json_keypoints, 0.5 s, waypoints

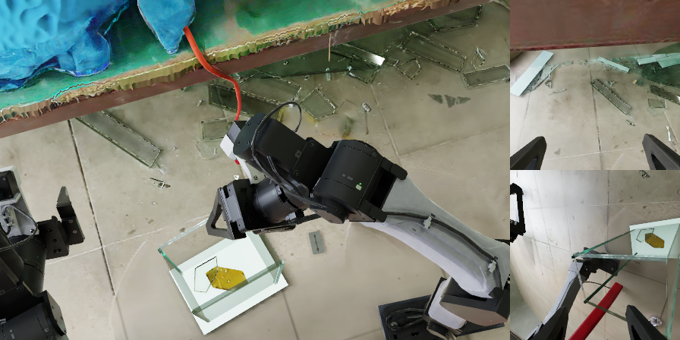R 179 52 395, -4 62 -79, 6 -78 -62, 56. L 272 322 358, 82 -1 -57, -1 -100 1, 92. Camera 11 53 1321, 24 -5 -97, -20 -98 0
{"right": {"points": [183.6, -22.1, 489.7, 176.4, 81.8, 418.9, 181.1, 22.2, 371.9]}, "left": {"points": [173.7, 323.3, 426.5, 271.9, 265.6, 358.8, 272.7, 377.6, 357.3]}}

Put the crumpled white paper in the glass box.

{"right": {"points": [209.6, -126.5, 435.1, 190.8, -33.2, 352.6, 235.2, -85.4, 318.8]}, "left": {"points": [173.7, 323.3, 426.6, 271.9, 265.6, 359.0, 272.7, 377.6, 357.5]}}
